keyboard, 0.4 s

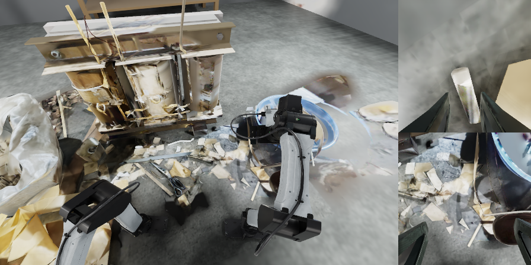R 257 520 395, 0 87 49, 100 0 -1, 98. L -344 804 -57, 1 100 3, -98 1 18, 35. Camera 829, -1 78 63, 100 1 0

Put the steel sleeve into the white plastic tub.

L> d1 f6 w3 i1 x1
